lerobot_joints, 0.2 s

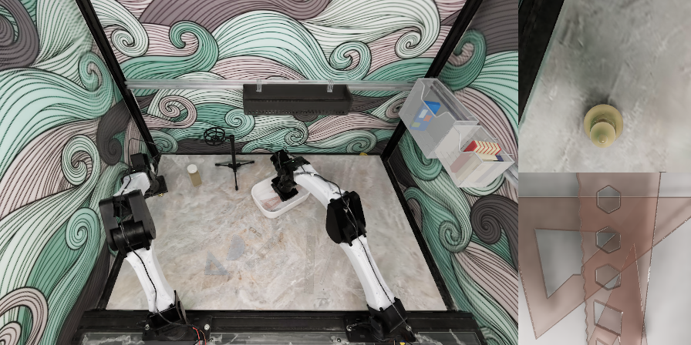R joints 29 148 135 -63 -1 85, 480 -30 33, 20 14 -97, -80 -55 -25, 43. L joints 21 121 91 -31 0 0, 481 487 65, 45 17 -88, 36 -93 0, 50. Camera -121 54 884, 65 1 -76, 1 -100 0
{"right_j1.pos": 29.0, "right_j2.pos": 148.2, "right_j3.pos": 135.1, "right_j4.pos": -62.7, "right_j5.pos": -1.1, "right_j6.pos": 85.4, "right_grip.pos": 46, "left_j1.pos": 20.6, "left_j2.pos": 121.1, "left_j3.pos": 91.0, "left_j4.pos": -31.1, "left_j5.pos": 0.0, "left_j6.pos": -0.4, "left_grip.pos": 54}

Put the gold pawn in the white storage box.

{"right_j1.pos": 28.9, "right_j2.pos": 147.5, "right_j3.pos": 134.0, "right_j4.pos": -62.5, "right_j5.pos": -1.5, "right_j6.pos": 85.4, "right_grip.pos": 46, "left_j1.pos": 20.8, "left_j2.pos": 125.5, "left_j3.pos": 93.2, "left_j4.pos": -28.9, "left_j5.pos": 0.2, "left_j6.pos": 0.4, "left_grip.pos": 55}
